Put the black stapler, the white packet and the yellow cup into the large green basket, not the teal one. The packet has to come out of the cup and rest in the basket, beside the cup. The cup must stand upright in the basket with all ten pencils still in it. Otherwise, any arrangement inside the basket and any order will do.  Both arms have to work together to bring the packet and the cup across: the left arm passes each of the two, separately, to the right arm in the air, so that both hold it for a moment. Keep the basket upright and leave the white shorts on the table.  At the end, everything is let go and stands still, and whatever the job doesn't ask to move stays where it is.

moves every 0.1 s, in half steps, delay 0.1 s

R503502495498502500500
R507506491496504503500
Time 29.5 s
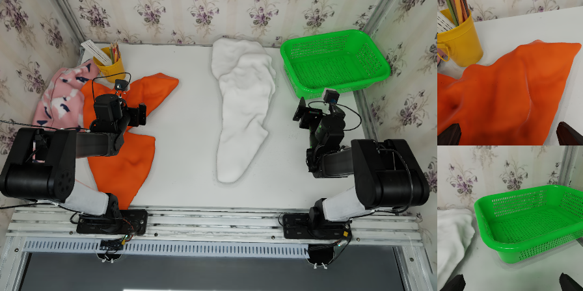C563 R583675380514516598599503486086 L428687385498548588599513495087

R515512480488508504500 L496498503
R526518468483512507500 L492494503502500500500
R537528452473520512495 L483486509506500497500
R548544440466526515495 L474476514508500497500
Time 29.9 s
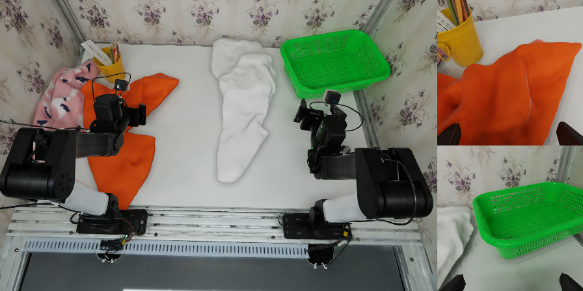C563 R585674377516520597598504482084 L427688385498548588599513495087

R550560430456528517494 L463462522512500496500
R549570422450530517500 L458448528518502495500
R546574416446530520494 L451432539523504495492
R542574413446530520500 L446420544525506494492
